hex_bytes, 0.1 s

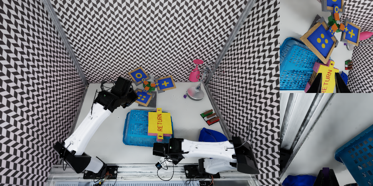R 185 823 194, 17 96 22, -61 -7 79, 9. L -39 584 437, 37 73 58, 74 -61 29, 24. Camera 905, -1 78 63, 100 1 0

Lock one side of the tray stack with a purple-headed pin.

79E86070E7C78C1870FFF800800800800800800BFA
